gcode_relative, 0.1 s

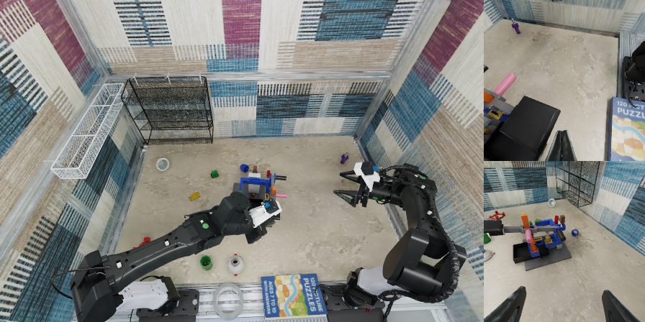R 299 -282 250, 49 83 -28, 86 -51 0, 73. L 183 -38 223, 24 -81 -54, -96 -27 -3, 0. Camera -112 48 915, 62 0 -79, -3 -100 -2

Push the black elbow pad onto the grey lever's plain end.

T1 G91 G1 X0.0 Y0.0 Z0.0 A0.0 B0.0 C0.0 S73.4
T2 G91 G1 X0.0 Y-0.2 Z0.4
